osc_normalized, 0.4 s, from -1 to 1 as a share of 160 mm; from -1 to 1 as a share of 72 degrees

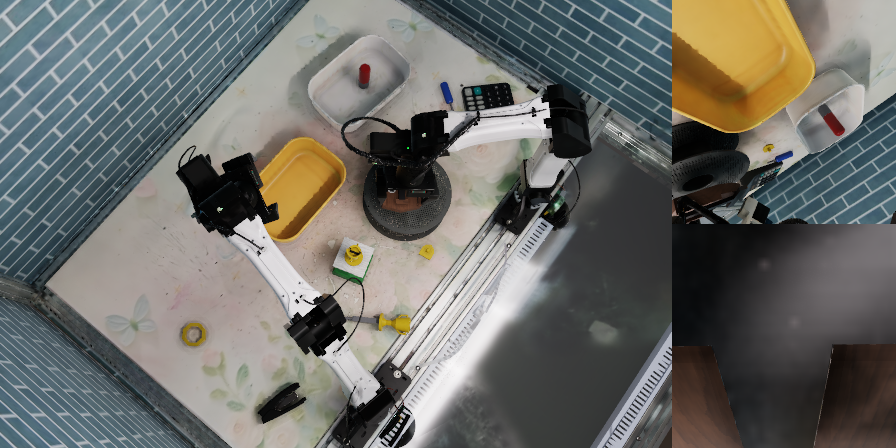R 218 -74 120, -10 28 -96, -77 -63 -10, 84. L 442 108 241, 13 -61 -78, 81 -39 44, 93. Camera 72 344 1417, 17 -21 -96, -79 -62 0

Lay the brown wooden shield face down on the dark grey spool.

[0.000, 0.003, -0.079, 0.005, 0.002, 0.000, 0.09, 0.000, 0.000, 0.000, 0.000, 0.000, 0.000, -1.00]
